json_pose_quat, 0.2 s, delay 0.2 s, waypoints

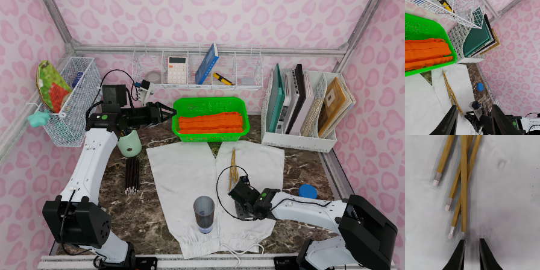R 206 -123 25, 38 4 -92, 16 -99 2, 19. L 393 145 361, 42 -85 -32, -43 -50 75, 42. Camera -128 40 876, 64 0 -77, 0 -100 -1
{"right": {"position": [0.206, -0.123, 0.025], "rotation": [0.006, -0.978, -0.079, -0.194], "gripper": 0.019}, "left": {"position": [0.393, 0.145, 0.361], "rotation": [0.494, 0.809, -0.081, 0.308], "gripper": 0.042}}

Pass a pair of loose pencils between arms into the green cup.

{"right": {"position": [0.205, -0.121, 0.023], "rotation": [0.011, -0.979, -0.078, -0.186]}, "left": {"position": [0.397, 0.139, 0.344], "rotation": [0.503, 0.813, -0.077, 0.283]}}
